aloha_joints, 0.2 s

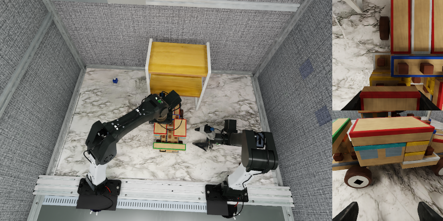R joints -3 102 32 0 -71 -69, 267 -161 51, 17 93 -31, 98 -18 -1, 78. L joints -45 114 101 -67 -10 -44, 318 26 134, 26 0 -97, 0 -100 0, 63. Camera -91 0 981, 48 0 -88, 4 -100 2
[-0.786, 1.984, 1.759, -1.163, -0.181, -0.768, 0.68, -0.059, 1.773, 0.554, -0.005, -1.240, -1.201, 0.84]

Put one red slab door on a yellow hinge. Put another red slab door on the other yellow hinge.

[-0.788, 1.992, 1.754, -1.150, -0.180, -0.762, 0.25, -0.059, 1.773, 0.554, -0.005, -1.240, -1.201, 0.84]
